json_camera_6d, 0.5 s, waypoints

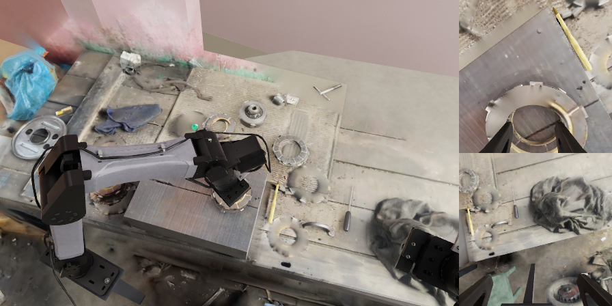R 338 175 525, 21 9 97, 89 40 -23, 92. L 5 93 812, 18 35 92, 65 66 -38, 48. Camera 861, 0 -52 -85
{"right": {"position": [0.338, 0.175, 0.525], "rotation": [0.412, -0.911, 0.001, 0.888, 0.401, -0.227], "gripper": 0.092}, "left": {"position": [0.005, 0.093, 0.812], "rotation": [0.739, -0.664, 0.113, 0.650, 0.660, -0.377], "gripper": 0.048}}

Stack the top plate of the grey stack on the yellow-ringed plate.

{"right": {"position": [0.338, 0.175, 0.525], "rotation": [0.411, -0.912, 0.000, 0.888, 0.401, -0.226], "gripper": 0.092}, "left": {"position": [0.004, 0.090, 0.798], "rotation": [0.696, -0.716, 0.053, 0.681, 0.635, -0.364], "gripper": 0.068}}
